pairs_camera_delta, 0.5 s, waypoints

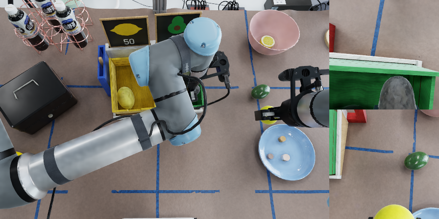R 310 16 630, -4 9 100, 100 -8 5, 62. L 71 -66 725, -2 27 96, 17 95 -27, 50. Camera 786, 2 -33 -95

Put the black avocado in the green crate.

R: position x=+0 y=+0 z=+0 grip=-39 | L: position x=-3 y=+2 z=+54 rotation rx=-0.3 ry=+1.0 rz=+3.2 grip=-41
